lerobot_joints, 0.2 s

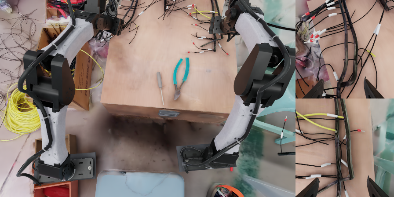R joints -12 129 104 -36 7 -5, 539 -398 75, 46 -21 -86, -18 -97 14, 75. L joints -17 140 118 -27 10 10, 595 64 71, 57 -33 -75, -50 -86 0, 63. Camera 51 -15 731, 28 -5 -96, -7 -100 3
{"right_j1.pos": -11.6, "right_j2.pos": 128.9, "right_j3.pos": 104.1, "right_j4.pos": -35.8, "right_j5.pos": 7.3, "right_j6.pos": -4.9, "right_grip.pos": 82, "left_j1.pos": -17.0, "left_j2.pos": 140.5, "left_j3.pos": 117.6, "left_j4.pos": -27.0, "left_j5.pos": 9.5, "left_j6.pos": 9.9, "left_grip.pos": 68}

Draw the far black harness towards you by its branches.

{"right_j1.pos": -12.5, "right_j2.pos": 133.4, "right_j3.pos": 109.4, "right_j4.pos": -37.3, "right_j5.pos": 3.6, "right_j6.pos": -7.5, "right_grip.pos": 83, "left_j1.pos": -17.5, "left_j2.pos": 143.8, "left_j3.pos": 122.1, "left_j4.pos": -27.7, "left_j5.pos": 10.8, "left_j6.pos": 10.8, "left_grip.pos": 67}
